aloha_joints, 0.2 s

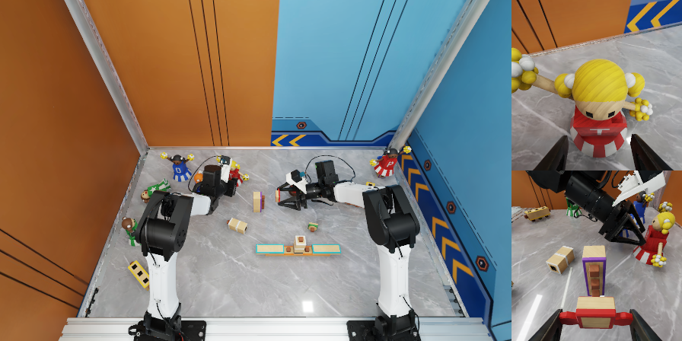R joints 15 126 80 -2 -67 -45, 425 -30 86, 1 96 -29, 100 -2 -2, 63. L joints -13 119 65 24 5 3, 532 168 56, 82 -28 -51, -32 -95 -1, 59. Camera -122 63 883, 64 0 -77, 0 -100 0
[-0.228, 2.085, 1.128, 0.424, 0.088, 0.053, 0.63, 0.259, 2.203, 1.396, -0.028, -1.176, -0.786, 0.67]

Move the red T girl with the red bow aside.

[-0.231, 2.124, 1.165, 0.432, 0.081, 0.050, 0.62, 0.258, 2.208, 1.406, -0.019, -1.211, -0.795, 0.24]
